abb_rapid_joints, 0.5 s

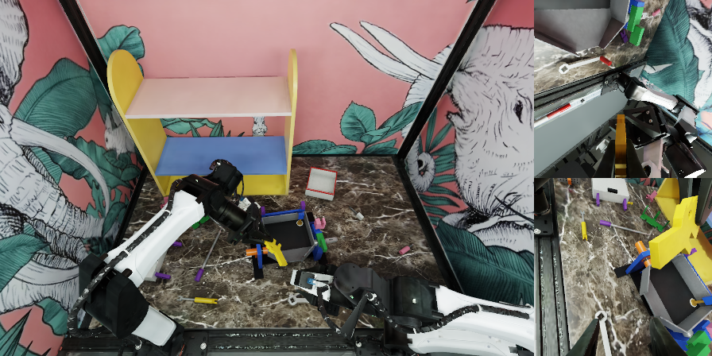R joints 74 45 42 -34 12 -12, 109 -53 210, 41 69 -60, 91 -29 30, 43. L joints -29 88 83 -70 52 -45, 202 36 253, -26 -77 -58, 28 -64 72, 8. Camera -112 36 878, 64 0 -77, -1 -100 0
T_ROB_R: MoveAbsJ [74.4,44.7,41.7,-34.2,12.4,-11.7], vmax, fine, tool0;
T_ROB_R: g_MoveTo 43.0;
T_ROB_L: MoveAbsJ [-29.3,88.1,82.6,-70.1,52.4,-45.3], vmax, fine, tool0;
T_ROB_L: g_MoveTo 7.8;

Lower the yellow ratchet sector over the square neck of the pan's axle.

T_ROB_R: MoveAbsJ [79.5,46.4,44.1,-33.3,22.9,17.8], vmax, fine, tool0;
T_ROB_R: g_MoveTo 44.2;
T_ROB_L: g_MoveTo 0.0;
